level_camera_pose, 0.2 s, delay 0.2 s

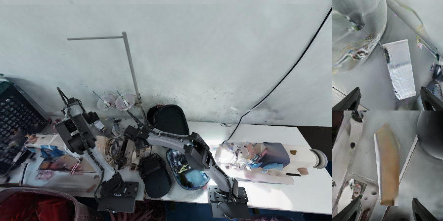R -136 749 380, -10 92 39, 95 -4 32, 71. L -519 735 521, -10 95 31, 78 -11 62, 85. Camera 830, -1 76 65, 100 1 0
R466687345490592539595496532071 L370684380490595531578489562085

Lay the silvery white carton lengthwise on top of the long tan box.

R466687346492591541595494532070 L373686387487593534574486565086
